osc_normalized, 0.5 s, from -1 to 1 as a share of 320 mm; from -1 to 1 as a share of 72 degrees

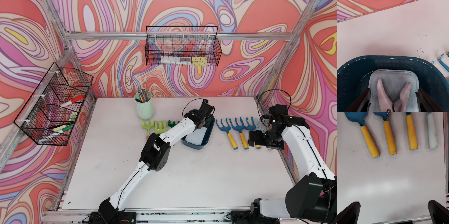R 277 -356 176, 22 -4 -97, -17 -98 0, 96. L 511 -137 67, 65 -28 -71, -39 -92 1, 66. Camera -123 67 899, 64 -1 -77, -1 -100 0

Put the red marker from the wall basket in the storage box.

[0.000, 0.000, 0.000, 0.000, 0.000, 0.000, -1.00, -0.086, 0.397, 0.278, -0.092, 0.078, 0.307, -0.38]
